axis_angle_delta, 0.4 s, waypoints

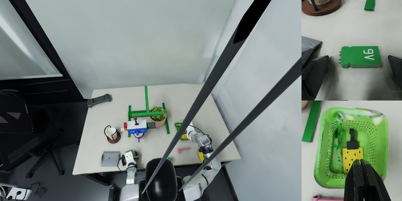R 364 -237 109, 62 -1 -78, 18 -97 16, 0. L 267 186 12, 84 23 -49, 25 -97 -1, 82. Camera -59 41 1023, 62 -3 -78, -6 -100 -1

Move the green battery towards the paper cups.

right position: 0.0 0.0 0.0; rotation: 0.46 0.76 0.45 0.1
left position: 0.6 0.1 -0.4; rotation: -0.53 -0.50 0.69 0.7; gripper: 7.8
